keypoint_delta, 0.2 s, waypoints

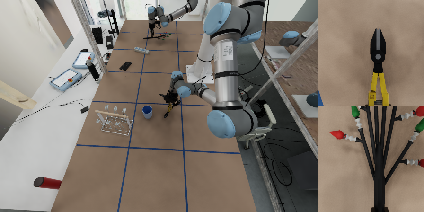R -87 946 1714, 0 100 0, 16 0 -99, 15. L 98 954 651, -7 98 -16, -89 1 46, 27. Camera 1006, 0 82 57, 100 0 0

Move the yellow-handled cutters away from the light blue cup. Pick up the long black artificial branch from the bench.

R501433501502499486497499514 L500440498507501497492501504
